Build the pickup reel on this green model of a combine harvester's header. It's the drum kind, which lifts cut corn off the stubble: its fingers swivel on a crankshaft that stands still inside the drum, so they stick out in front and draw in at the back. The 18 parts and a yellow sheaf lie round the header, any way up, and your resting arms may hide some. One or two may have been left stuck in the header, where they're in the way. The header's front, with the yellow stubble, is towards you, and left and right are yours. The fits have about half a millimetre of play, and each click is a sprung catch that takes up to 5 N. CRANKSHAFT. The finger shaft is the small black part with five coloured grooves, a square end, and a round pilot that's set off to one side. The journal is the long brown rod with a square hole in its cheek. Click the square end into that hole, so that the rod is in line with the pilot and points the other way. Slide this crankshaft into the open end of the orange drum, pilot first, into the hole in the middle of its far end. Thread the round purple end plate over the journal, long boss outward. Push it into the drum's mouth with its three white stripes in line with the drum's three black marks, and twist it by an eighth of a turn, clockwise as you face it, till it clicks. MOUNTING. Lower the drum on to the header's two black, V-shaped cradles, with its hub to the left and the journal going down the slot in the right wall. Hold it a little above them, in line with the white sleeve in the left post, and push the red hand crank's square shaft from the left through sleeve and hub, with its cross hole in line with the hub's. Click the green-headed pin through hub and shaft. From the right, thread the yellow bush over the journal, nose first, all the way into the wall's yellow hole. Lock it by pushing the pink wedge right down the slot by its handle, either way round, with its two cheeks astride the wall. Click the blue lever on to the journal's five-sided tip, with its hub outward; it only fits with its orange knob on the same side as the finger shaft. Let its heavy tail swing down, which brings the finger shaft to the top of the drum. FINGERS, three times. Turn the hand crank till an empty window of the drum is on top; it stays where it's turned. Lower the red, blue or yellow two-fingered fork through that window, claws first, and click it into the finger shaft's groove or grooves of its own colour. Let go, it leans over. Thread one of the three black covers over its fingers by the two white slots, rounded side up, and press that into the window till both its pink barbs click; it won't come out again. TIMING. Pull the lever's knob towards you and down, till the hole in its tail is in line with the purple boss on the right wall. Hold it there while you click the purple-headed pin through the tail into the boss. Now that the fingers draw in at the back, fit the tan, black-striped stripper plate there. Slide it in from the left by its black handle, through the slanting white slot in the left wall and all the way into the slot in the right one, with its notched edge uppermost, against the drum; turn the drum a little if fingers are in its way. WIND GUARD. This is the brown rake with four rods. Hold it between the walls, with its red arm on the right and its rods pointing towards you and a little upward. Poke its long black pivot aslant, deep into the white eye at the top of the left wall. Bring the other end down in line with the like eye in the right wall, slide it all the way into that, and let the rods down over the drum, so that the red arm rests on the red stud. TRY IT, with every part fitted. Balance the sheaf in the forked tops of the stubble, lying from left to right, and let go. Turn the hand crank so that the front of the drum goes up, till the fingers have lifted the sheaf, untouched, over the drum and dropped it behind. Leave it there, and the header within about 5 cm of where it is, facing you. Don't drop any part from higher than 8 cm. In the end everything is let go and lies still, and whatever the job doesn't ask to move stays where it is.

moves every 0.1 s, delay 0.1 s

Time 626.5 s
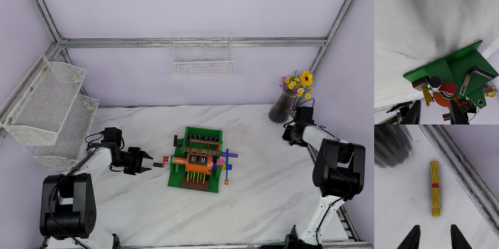C551 R625708397528584547586499450036 L464698357565572524516455588037

R501513500499497503500
R500510499500497503500
R500506500501497503500
R499504500501497503500
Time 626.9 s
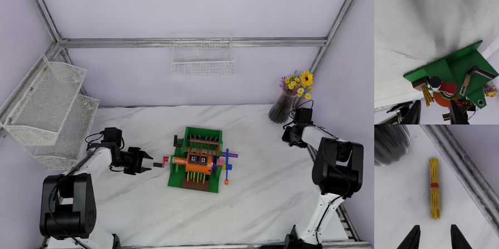C551 R626711398528584546587499450036 L464698357565572524516455588037

R499505499500497503500
R499505498500498503500
R499505498500498503500
R498505498
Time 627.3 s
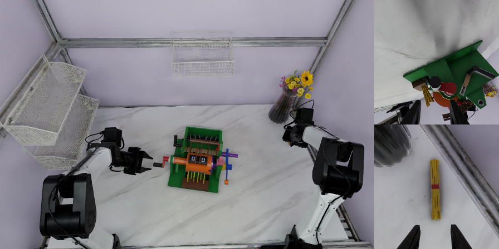C551 R626711398526584547587501451036 L464698357565572524516455588037

R498504498
R498503499
R500501499
hold
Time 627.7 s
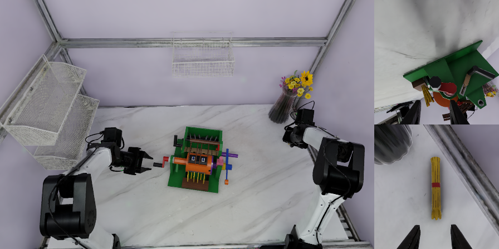C551 R625712398524585547588502452036 L464698357565572524516455588037

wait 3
R503507504500499499500
R506513507
R506514507
R506513508
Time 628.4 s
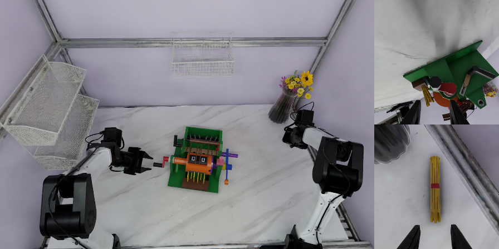C551 R627716398524585546588501452036 L464698357565572524516455588037

R504507511
R504504512
R504502513
R504499513
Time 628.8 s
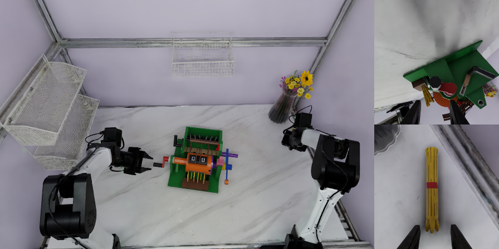C551 R627720398524586545588500452036 L464698357565572524516455588037

R505497515503499499500
R504495514503499499500
R504495514503499499500
R504498511
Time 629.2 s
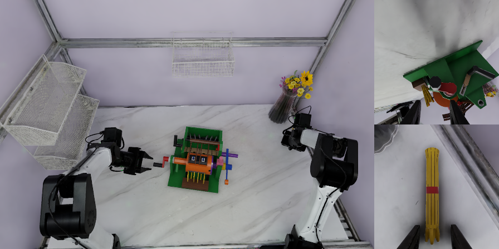C551 R628722400524586545588500453036 L464698357565572524516455588037

R503497510
R502497508
R502497507
R502497506
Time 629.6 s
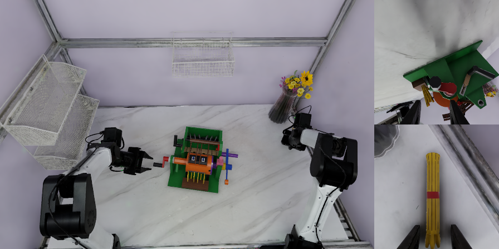C551 R628722401524585546588501453036 L464698357565572524516455588037

R501497506
R501497505
R501498504
R501498503
R500498502
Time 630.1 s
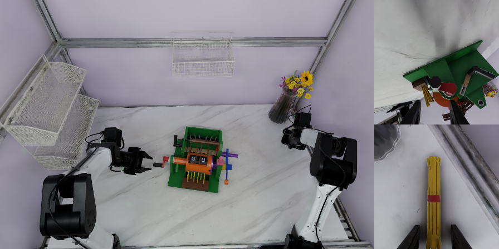C551 R629722402524585547588501453036 L464698357565572524516455588037

R500498501
hold
hold
hold
R500499499500500500463
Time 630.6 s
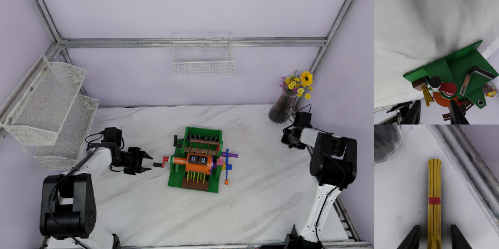C551 R629722403524585547588501453036 L464698357565572524516455588037

R500499500500500500463
R500499500500500500484
R500499500500500500484
R500499500500500500484
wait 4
R498495497
R496490493501499500490
R491480486501497498490
R486470478502495497490
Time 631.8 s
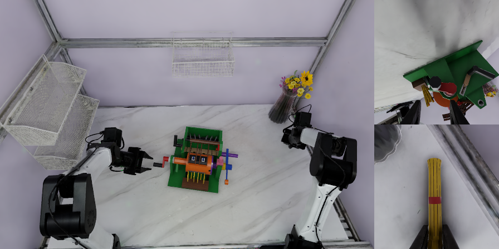C551 R629721402524585547589501454016 L464698357565572524516455588037

R476457468504490494490
R469448463506486491490
R463451463507481488490
R461456468508478487490
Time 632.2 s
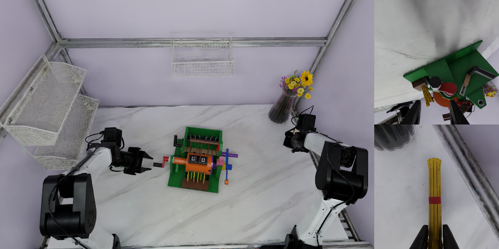C551 R621708390523582552593497464016 L464698357565572524516455588037

R463464472508476486490
R465469474508476485490
R465472476509476485490
R465472478509476485490
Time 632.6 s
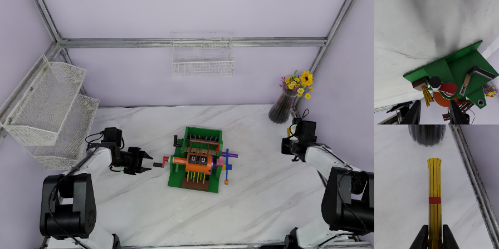C551 R611698379520576562598486485016 L464698357565572524516455588037

R475480487508482489490
R475482488508482489490
R473483485508481489490
R466483478508478487490
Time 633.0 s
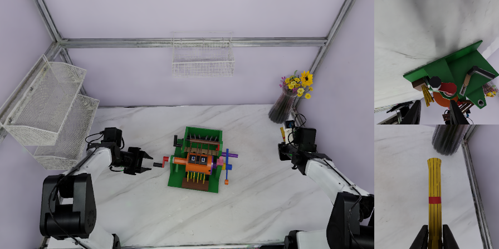C551 R603692374516570569597475503016 L464698357565572524516455588037

R463479477509476487490
R462482478509476486490
R462488477508476486490
R462494475507476486490
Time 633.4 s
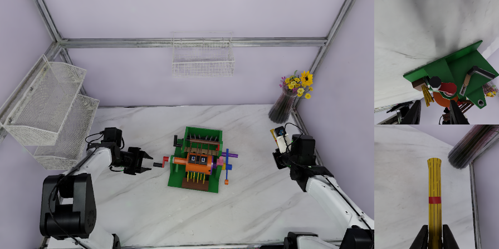C551 R592685367507562578590462523016 L464698357565572524516455588037

R463497474507476486490
R464498474507476486490
R465500473507476486490
R466501473506477486490
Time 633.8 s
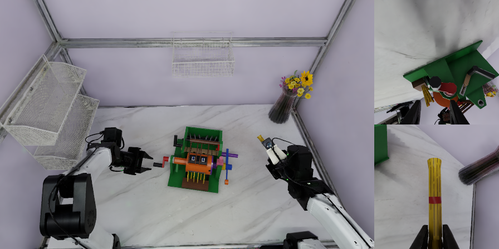C551 R582683360497556582578450538016 L464698357565572524516455588037

R467502472506477486490
R467504473506477486490
R468505472506477486490
R467506473505478485490
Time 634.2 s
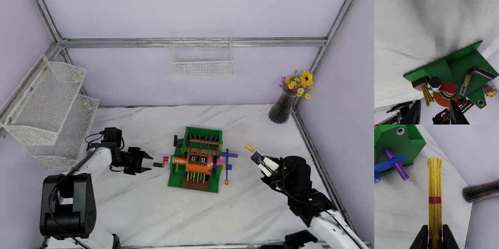C551 R571681351483551584559437550016 L464698357565572524516455588037

R466506473505478485490
R465507475505479485490
R466508476506481485490
R478509484504488489490
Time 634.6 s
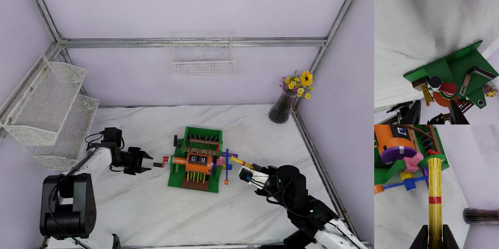C551 R556680342465549580532427560016 L464698357565572524516455588037

R477508490504491491490
R473506494504493492490
R463504494505492493490
R459504499505494496490
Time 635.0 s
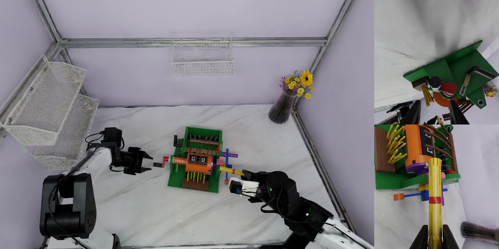C551 R546684336459553574515424563016 L464698357565572524516455588037

R460499506507498500490
R458495510508500503490
R467486511509501506490
R467487512509502508490
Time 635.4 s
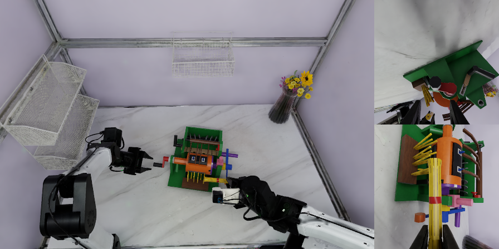C551 R536692335460558571502423564016 L464698357565572524516455588037

R468490513508502509490
R467495511507502508490
R472495512506502509490
R476491512506502510490
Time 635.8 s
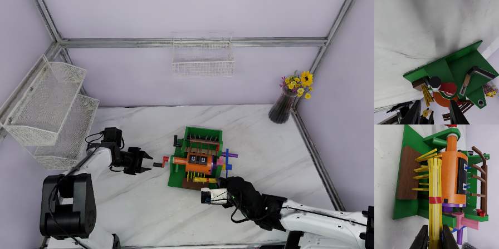C551 R526696338460557572500422562016 L464698357565572524516455588037

R480490513506502510490
R483489510505502509490
R487489510505502508490
R489489510504502508490
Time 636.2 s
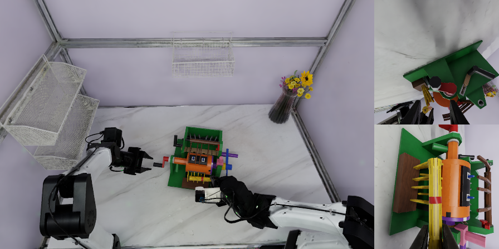C551 R522698340459555573502421561016 L464698357565572524516455588037

R491490511504502507490
R492491510504502507490
R492492511503501506490
R491493512503501506490
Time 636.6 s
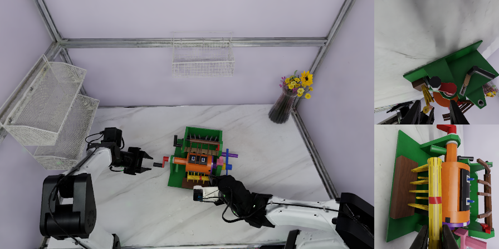C551 R522698341459554573503420560016 L464698357565572524516455588037

R491493512503501507490
R493492509503501506490
R496492504503501505490
R497492503503501504490
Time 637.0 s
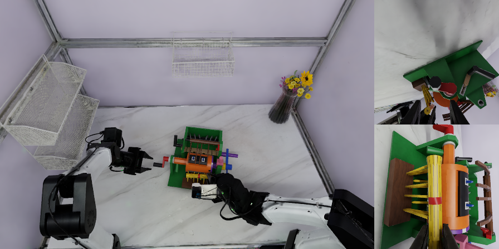C551 R520698344458553574505420560016 L464698357565572524516455588037

R497492503503501504490
R497493503502501504490
R498494502502501503490
R499496501
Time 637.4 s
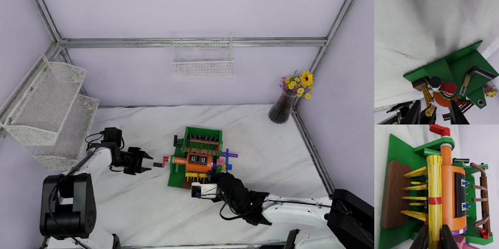C551 R519697344457551575507419559016 L464698357565572524516455588037

R500498501
hold
hold
hold
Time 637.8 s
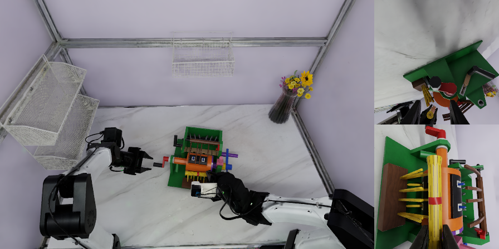C551 R519696345457549575508419558016 L464698357565572524516455588037

hold
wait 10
R501503500500501499490
R501504500499503498490
R502505501499505497490
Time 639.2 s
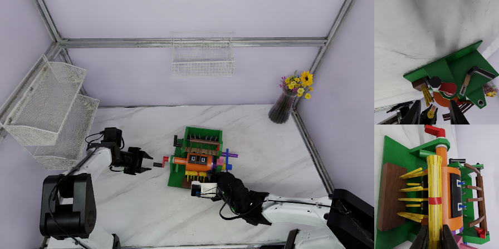C551 R520697345458550576509419558016 L464698357565572524516455588037

R502504502500506496490
R500502502500505497490
R499500502501504498490
R498501501501503499490
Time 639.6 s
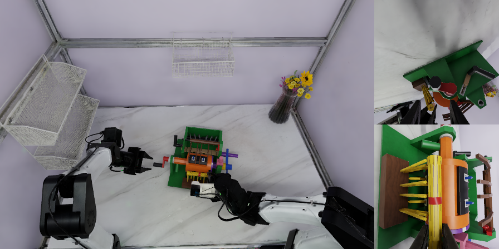C551 R521699345464552577509419558016 L464698357565572524516455588037

R497502501
R497501501
R498502501
R499503500
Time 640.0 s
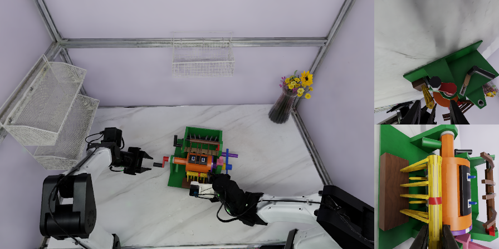C551 R520700345465551578509419558016 L464698357565572524516455588037

R499503500
R500503500
R500503500
R501503500
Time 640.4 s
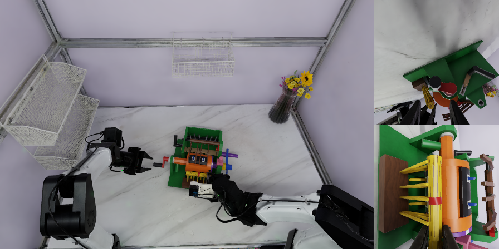C551 R520700346465551579510418557016 L464698357565572524516455588037

R501503500
R501503500
R501503500
R501503500
R501503500
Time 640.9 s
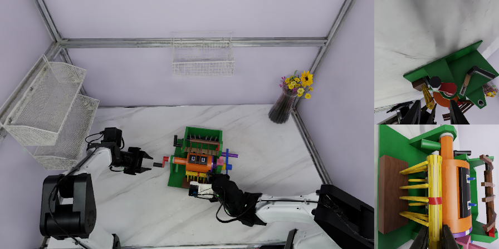C551 R520700346465550579510418557016 L464698357565572524516455588037

R502503499
R501503499
R501502498
R501502498500500500514
R501502498500500500510
R501502498500500500508
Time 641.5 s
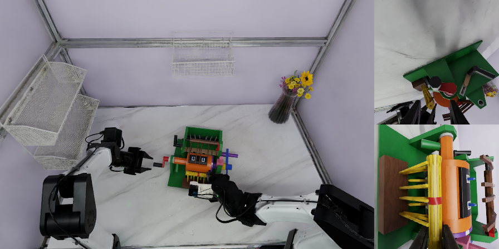C551 R520700346465550579510418557022 L464698357565572524516455588037

R500500498
R499498498
R499498498
R500496496 L506506502
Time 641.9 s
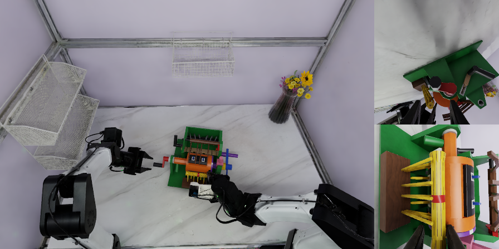C551 R520702345466551579509418557026 L464698357565572524516455588037

R500494494 L512511504
R503490489 L515515505
R505487485 L516519505
R514485479 L513517506
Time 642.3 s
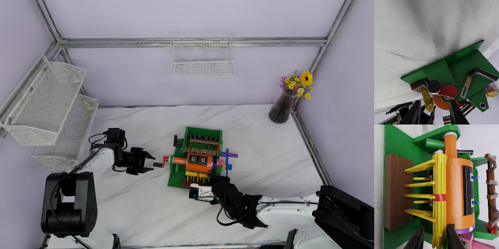C551 R520700343464550579510418556026 L467701358566571524517456588037

R521484476 L511515507
R530482478 L508511506
R535479483498501497500 L506509505
R539480486498501496500 L505508504
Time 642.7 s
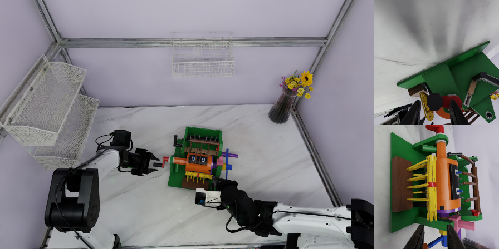C551 R525692337462547579513417555026 L469704359566571524516455588037

R530491490497501495500 L504507502
R531494492496500493500 L503507500
R533494493496500492500 L502506500
R534486493497500494500 L501505499
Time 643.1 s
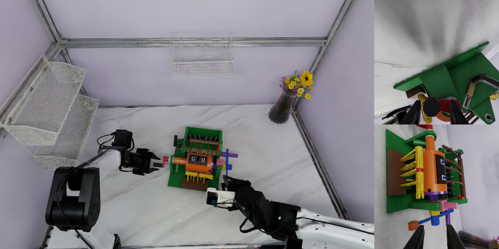C551 R534685334463547580514417555026 L470704360566571525516455588037

R526483493498498496500 L501505499
R520485495498497495500 L501505499499500500462
R516486496498497495500 L501505499499500500462
R513485496498497496500 L501503499499500500483
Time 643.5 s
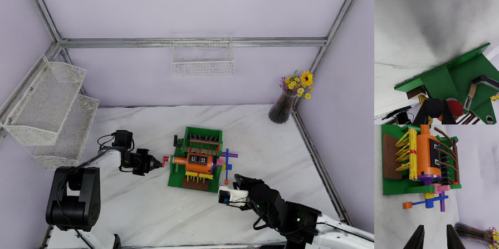C551 R543681333465548580513418555026 L470705360565572525516455588017

R510484496499497498500 L501501500500500500484
R509485497499497498500 L501501500500500500484
R506488498499497499500
R505488498499497499500
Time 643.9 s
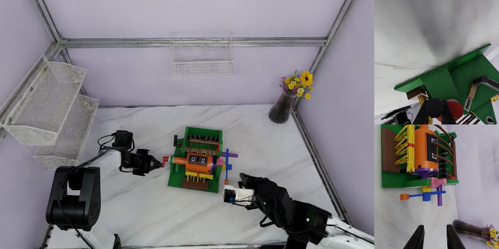C551 R547678332466550580512418556026 L470706360565572525515456588016

R504487498500497499500
R505485498501497500500
R506483498
R504485499
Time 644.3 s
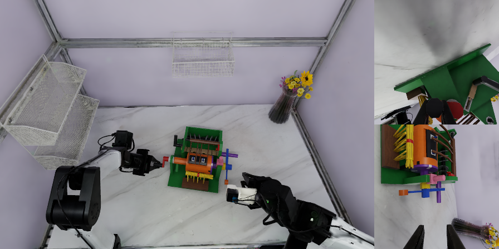C551 R549677332467551580511418557026 L470706360565572525515456588016

R501487498
R499489498
R499490498
R499489499
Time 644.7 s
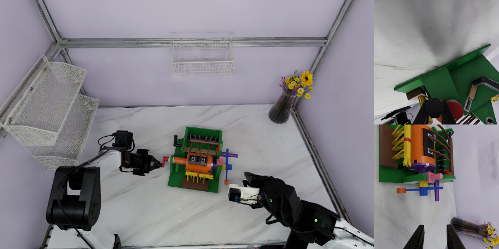C551 R550676332467550580511418556026 L470706360565572525515456588016

R499489499
R499491499
R500495499
hold
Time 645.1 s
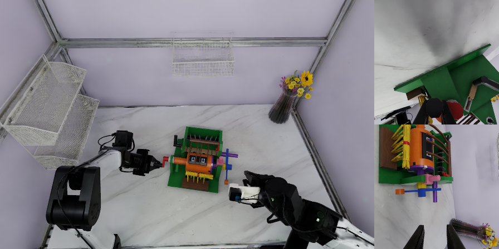C551 R549674332465550579510418556026 L470706360565572525515456588016

hold
hold
hold
hold
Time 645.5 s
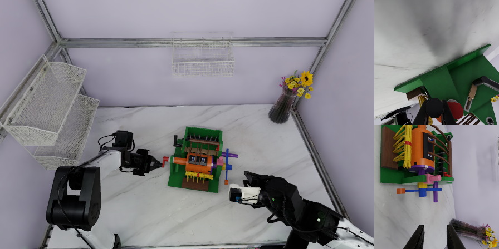C551 R549674332465550579510418556026 L470706360565572525515456588016

L500499499
L499498498
L499497497
L499495496
L499492495
L499490494
L499487493
L499485493
L498483493
L499481494
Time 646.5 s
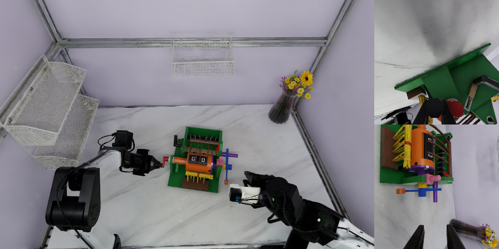C551 R549674332465550579510418556026 L470705360565572525515456588016

L499478496
L499476497
L499475499
L500474500
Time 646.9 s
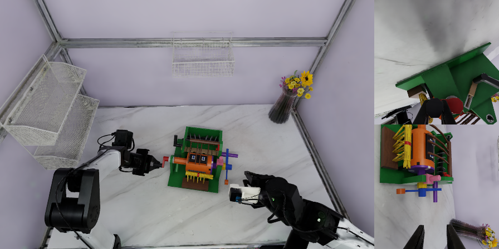C551 R549674332465550579510418556026 L470704359564573524516457589016

L500472502
L500472504503500499490
L500471505503500499490
L501471507504500498490
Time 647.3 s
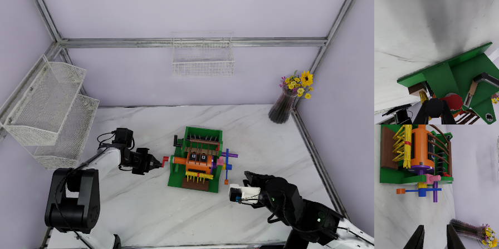C551 R549674332465550579510418556026 L470703359564574522516460590016

L501470510505500498490
L502470512506500497490
L502470515506500497490
L502471518507500497490
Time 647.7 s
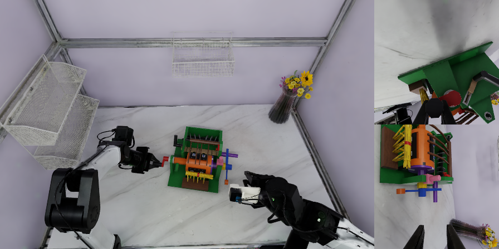C551 R549674332465550579510418556026 L470701358563575520516462591016

L503472520507500497490
L503474523508500497490
L504475525509500497490
L504474528510500496490
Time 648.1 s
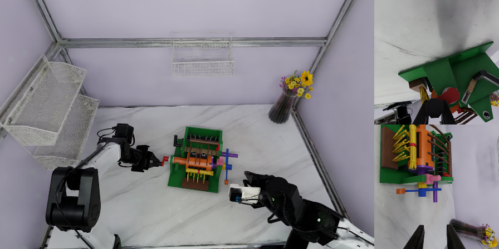C551 R549674332465550579510418556026 L470700358563576517517466592016

L504474531512500496490
L505475533513500496490
L505475536514500496490
L506476539515500496490
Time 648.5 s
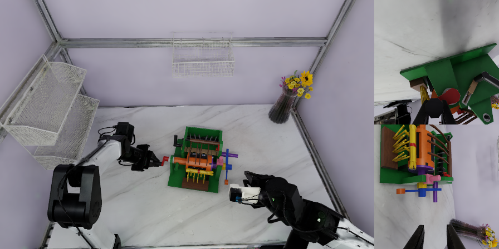C551 R549674332465550579510418556026 L470700359562577514517469594016

L506477541516500496490
L506478543518500496490
L507478545519500496490
L507476548520500495490
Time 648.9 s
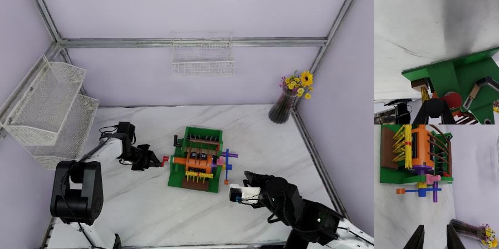C551 R549674332465550579510418556026 L470702359562578510517474595016

L507475548521500495490
L508473549522500495490
L507470548523500495490
L507467547523500494490
